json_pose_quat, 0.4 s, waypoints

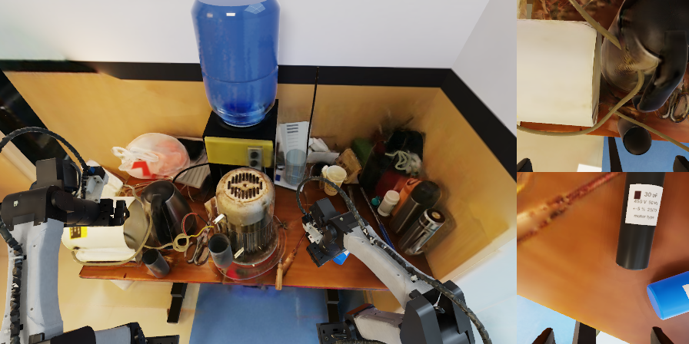R 213 -247 97, 16 1 -99, 43 -90 6, 63. L 275 351 301, 48 0 -88, -2 -100 -2, 93. Camera -124 -32 879, 67 -3 -74, -7 -100 -1
{"right": {"position": [0.213, -0.247, 0.097], "rotation": [0.014, 0.972, 0.222, 0.080], "gripper": 0.063}, "left": {"position": [0.275, 0.351, 0.301], "rotation": [0.006, -0.968, 0.013, -0.249], "gripper": 0.093}}

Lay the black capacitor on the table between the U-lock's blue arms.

{"right": {"position": [0.228, -0.248, 0.092], "rotation": [0.020, 0.973, 0.218, 0.069], "gripper": 0.062}}
